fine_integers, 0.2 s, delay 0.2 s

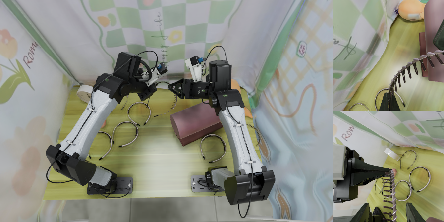R 305 -63 333, 39 83 -39, 42 -54 -73, 48. L 341 14 303, 47 -51 -72, -86 -46 -23, 3. Camera -111 -38 954, 46 1 -89, -2 -100 -2
30482,-6294,33304,-20258,-2225,-7104,4830,34056,1362,30265,22996,-15189,10747,349

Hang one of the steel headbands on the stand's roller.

30478,-6285,32994,-20315,-2172,-7159,4838,34054,1364,30253,22998,-15189,10743,0
